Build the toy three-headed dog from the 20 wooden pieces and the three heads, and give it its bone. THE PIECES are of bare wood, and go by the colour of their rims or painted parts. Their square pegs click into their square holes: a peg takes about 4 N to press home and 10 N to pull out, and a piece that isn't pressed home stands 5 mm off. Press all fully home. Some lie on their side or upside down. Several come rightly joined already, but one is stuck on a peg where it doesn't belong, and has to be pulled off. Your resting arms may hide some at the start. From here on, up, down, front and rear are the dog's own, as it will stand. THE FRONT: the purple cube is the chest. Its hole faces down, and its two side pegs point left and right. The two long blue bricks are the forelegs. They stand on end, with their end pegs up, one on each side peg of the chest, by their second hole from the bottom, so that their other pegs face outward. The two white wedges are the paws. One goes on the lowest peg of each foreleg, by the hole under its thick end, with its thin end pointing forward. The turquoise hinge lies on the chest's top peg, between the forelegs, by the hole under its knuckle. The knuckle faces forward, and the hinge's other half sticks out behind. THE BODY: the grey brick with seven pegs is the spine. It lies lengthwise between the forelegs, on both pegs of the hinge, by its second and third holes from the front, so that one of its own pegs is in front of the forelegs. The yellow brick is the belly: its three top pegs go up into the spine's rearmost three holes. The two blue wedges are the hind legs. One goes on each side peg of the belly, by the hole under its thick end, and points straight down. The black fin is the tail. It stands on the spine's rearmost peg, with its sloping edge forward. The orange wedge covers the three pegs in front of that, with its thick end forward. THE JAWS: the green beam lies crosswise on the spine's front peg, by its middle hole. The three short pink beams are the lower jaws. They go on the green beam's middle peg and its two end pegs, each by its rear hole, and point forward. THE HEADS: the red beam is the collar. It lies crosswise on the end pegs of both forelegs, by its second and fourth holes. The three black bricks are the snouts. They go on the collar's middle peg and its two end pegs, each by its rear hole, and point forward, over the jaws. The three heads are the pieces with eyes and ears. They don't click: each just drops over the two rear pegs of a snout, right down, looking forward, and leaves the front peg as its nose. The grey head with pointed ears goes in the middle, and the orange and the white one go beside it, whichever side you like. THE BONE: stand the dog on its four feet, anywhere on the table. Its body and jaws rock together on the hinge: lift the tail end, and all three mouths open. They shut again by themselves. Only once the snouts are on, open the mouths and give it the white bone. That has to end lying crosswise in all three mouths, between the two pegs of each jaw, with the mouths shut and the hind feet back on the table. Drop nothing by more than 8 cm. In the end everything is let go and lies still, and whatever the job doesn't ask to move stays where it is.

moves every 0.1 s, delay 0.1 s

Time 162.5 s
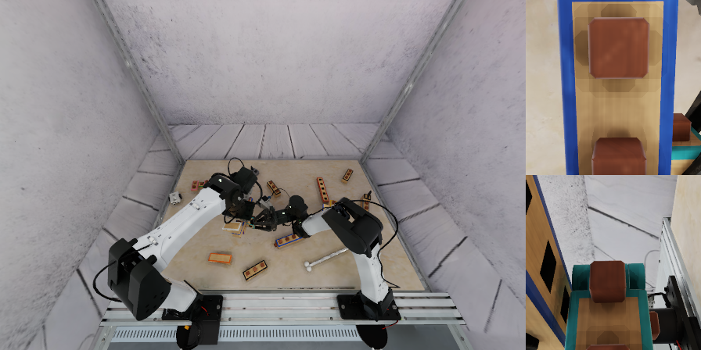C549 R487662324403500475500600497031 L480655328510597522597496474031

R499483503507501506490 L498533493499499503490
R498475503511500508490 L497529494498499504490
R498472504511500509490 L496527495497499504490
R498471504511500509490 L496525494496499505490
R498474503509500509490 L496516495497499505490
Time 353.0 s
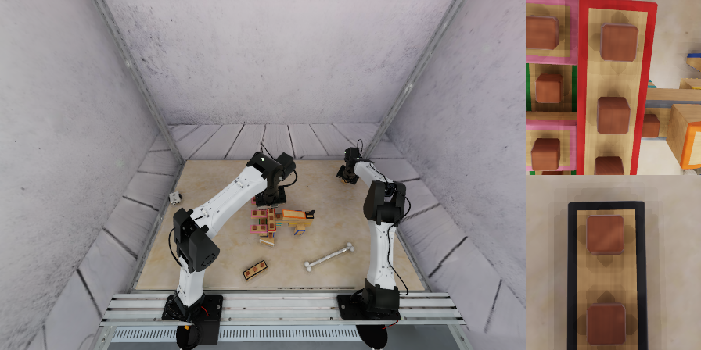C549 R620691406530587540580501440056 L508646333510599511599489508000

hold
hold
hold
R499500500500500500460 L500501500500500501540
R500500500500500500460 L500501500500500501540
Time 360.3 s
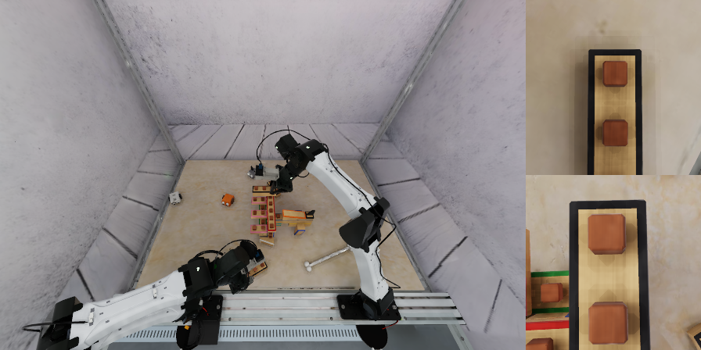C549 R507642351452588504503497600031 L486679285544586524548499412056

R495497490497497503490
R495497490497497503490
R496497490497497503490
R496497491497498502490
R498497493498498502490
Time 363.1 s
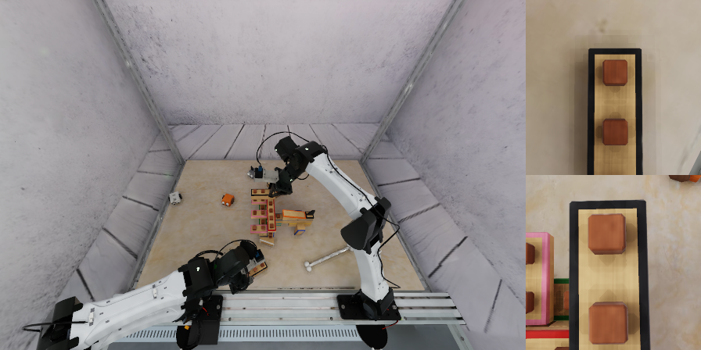C549 R506642348450587499499501600031 L486679285544587524548499412056

R500502504
R500502504
R500501503
R500501502
hold
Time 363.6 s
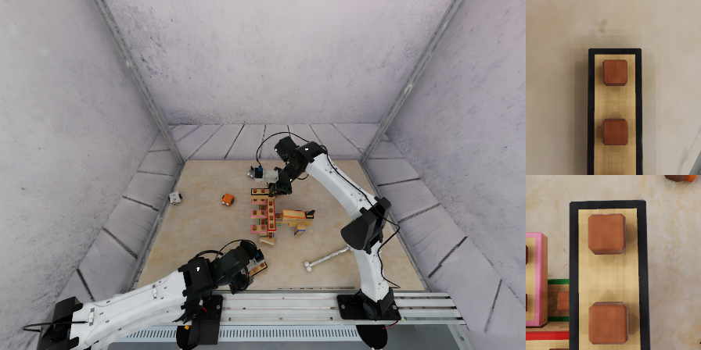C549 R506643349450587500500500600031 L486679285544587524548499412056

hold
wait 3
R499500499501500499490
hold
R498501499
R498501499
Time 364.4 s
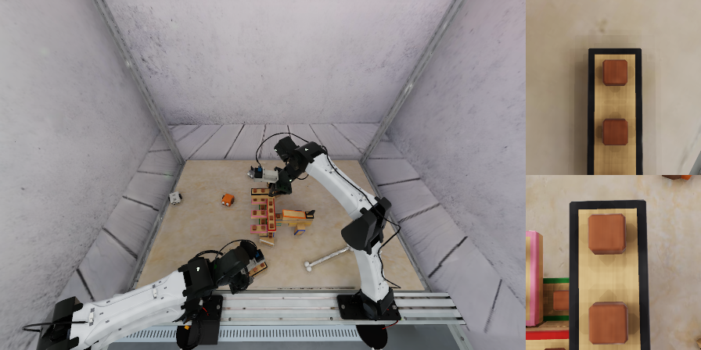C549 R506643349451587501500498600031 L486679285544587524548499412056

hold
R500501500
R500501500
hold
R500501500
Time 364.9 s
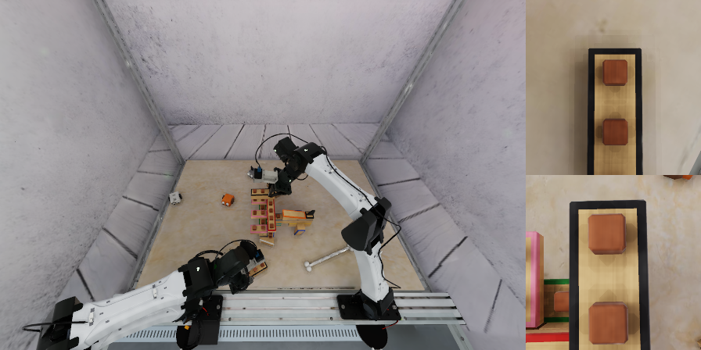C549 R505643349451587502500498600031 L486679285544587524548499412056

hold
R500501500
R499501500
R500502500
R500502500
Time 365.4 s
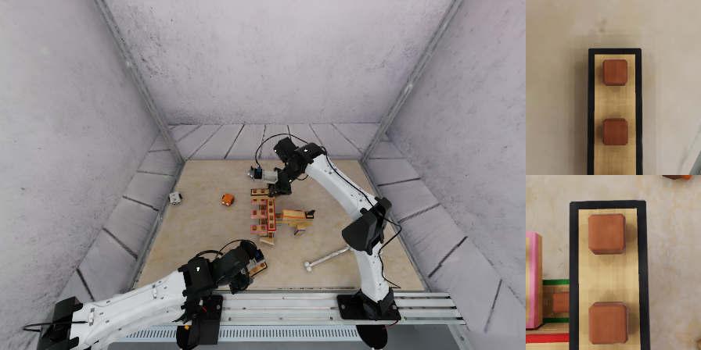C549 R505644349451587502500498600031 L486679285544587524548499412056

R500503500
R500503500
R500505500
R501506500
R501504500
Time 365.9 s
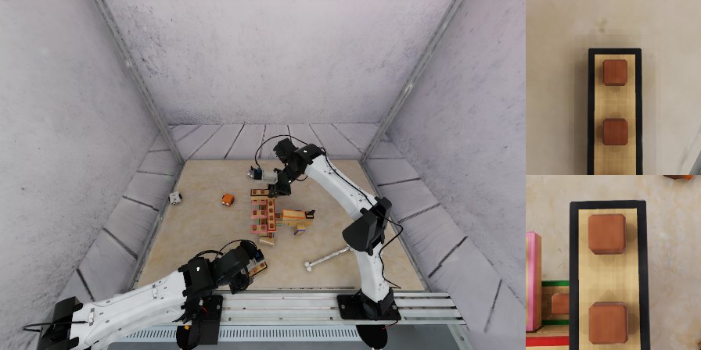C549 R505645349451587502500498600031 L486679285544587524548499412056

hold
hold
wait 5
R504516501498500497490 L503505503
R508531501497501495490 L505510505
R508530501497501495490 L505509505
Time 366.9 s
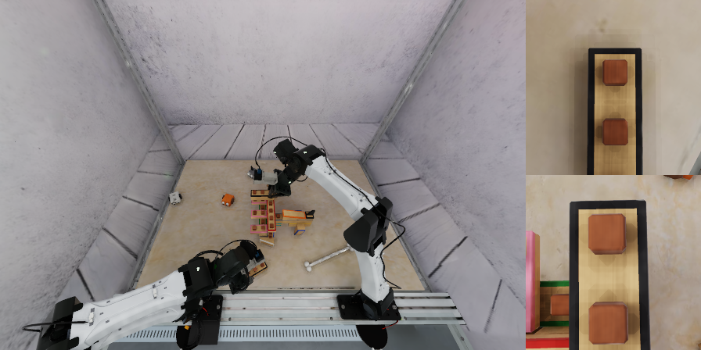C549 R505646349450587502500497600031 L486680285544587524548499412056

R507531501496501495490 L509512506500501499500
R506534500494501493490 L514513507
R507534499494500492490 L516515508501502497500
R506533499494500492490 L518514508502501496500
R506527500494500493490 L516509508502501496500
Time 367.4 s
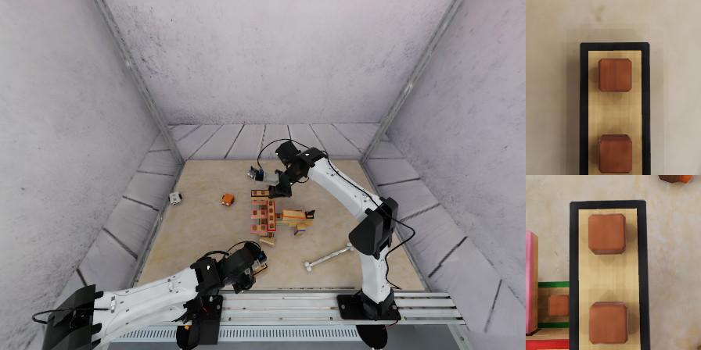C549 R506646349448585504501496600031 L487687286540589521548500412056

R505522500495500493490 L515504508502501495500
R504518501496500494490 L513501508502500495500
R504515502497500494490 L510501506502501496500
R503512503497500495490 L508502504502501497500
R503509503498500495490 L507502504
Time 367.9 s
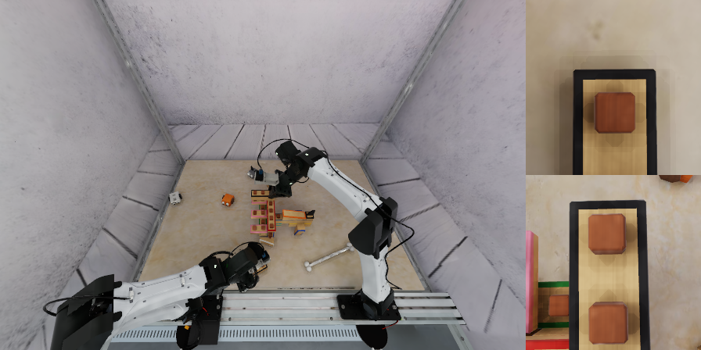C549 R506646349448586504501496600031 L490690287542588522548500412056

R502509503498500496490 L506502503
R502509502497500496490 L505502504
R501508502498500497490 L504502504
R501509502498500497490 L503501504
R501510502498500497490 L503501503
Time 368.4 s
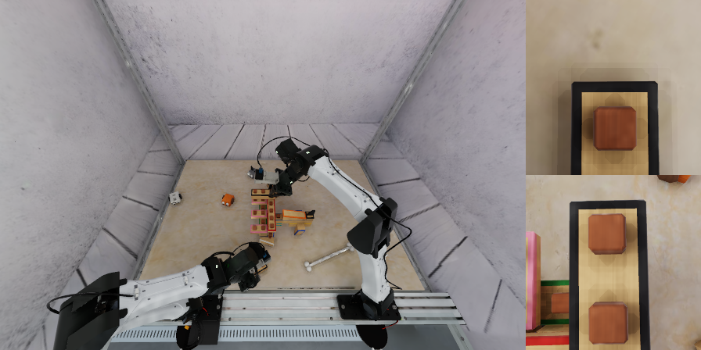C549 R506644349449586504501496600031 L491691288543587523548500412056

R501511502498500497490 L503500502
R501510503498500497490 L503500502
R501510502498500497490 L502500502
R501510502498500497490 L502500502
R501510502498500497490
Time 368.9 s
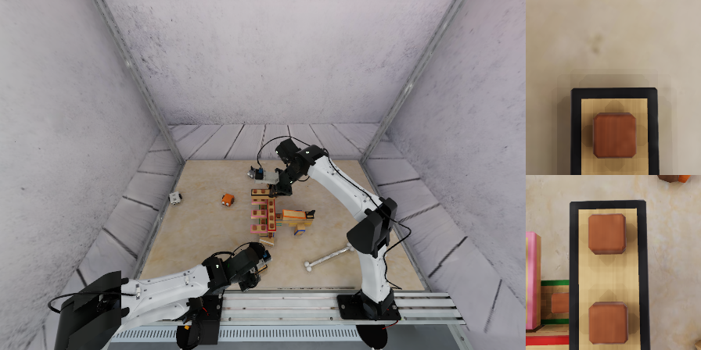C549 R506644349449586503501496600031 L492691288544587523547500412056

R501509502498500498490
R501506502
R501505502
R500505501
R500505501
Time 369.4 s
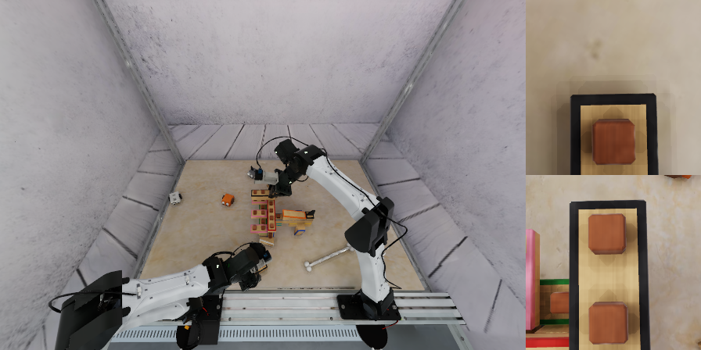C549 R506645349450587502500498600031 L492691289544587523547500412056

R500505501
R500505501
R500504500
R500504500
R500503500
R500503500
R500503500
R501503500
R501502500
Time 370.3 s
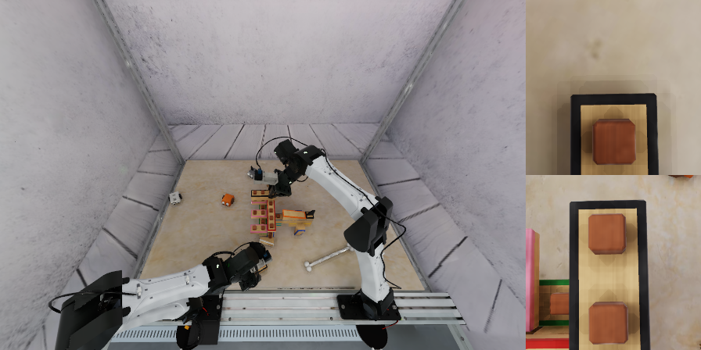C549 R505646349450587502500498600031 L492691288544587523547500412057

hold
hold
hold
R501500499500500499527 L500500500500500500460
R501500499500500499527 L499500500500500500460
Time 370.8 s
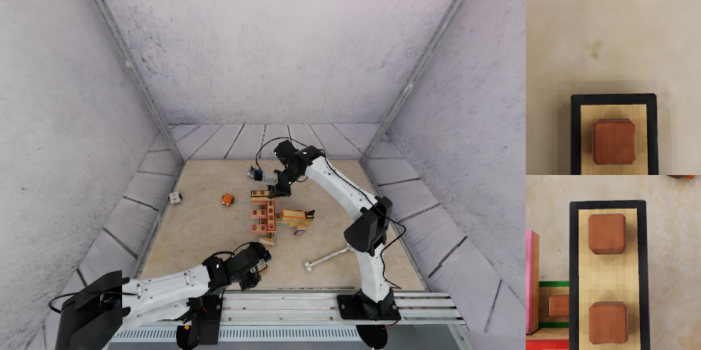C549 R505646349450587501500498600032 L492691288544587523547500412047

R501499499500500499524 L499500500500500500463
R499495498 L499501499499500500470
R499495499 L500500499500500500470
R499495499 L500500499500500500470
R505485499 L500492499
R510474498 L501484500
